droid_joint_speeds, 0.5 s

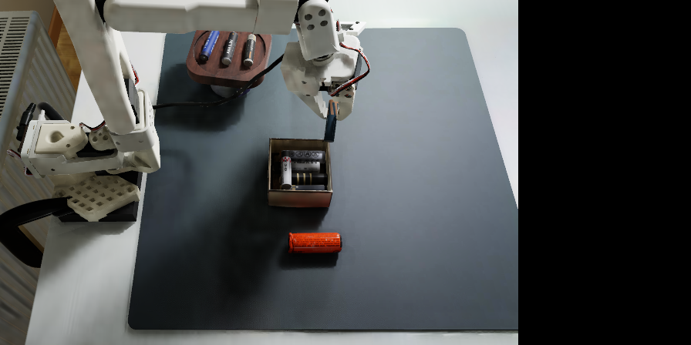R joints -8 1 11 65 -21, 234 32 76, 25 5 -97, -94 27 -23, 9. Camera 150 -281 476, 0 52 -85, 100 -1 0

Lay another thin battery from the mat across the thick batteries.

[0.29, 0.15, -0.12, 0.40, 0.68, 0.98]
